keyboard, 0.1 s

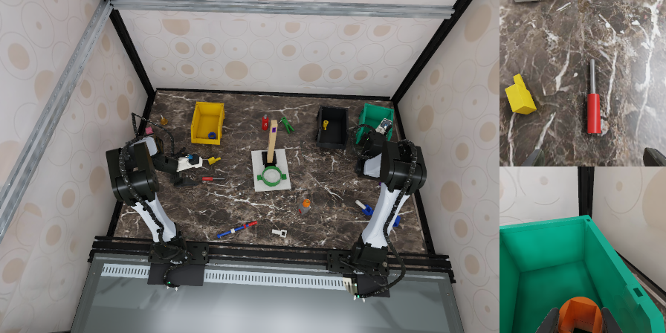R 524 921 639, 52 25 81, 84 0 -54, 31. L -211 929 456, 70 71 4, 3 2 -100, 76. Camera 978, 0 89 47, 100 0 0

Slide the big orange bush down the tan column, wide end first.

R> a2 r12 s4 x31 L> d3 f3 x38
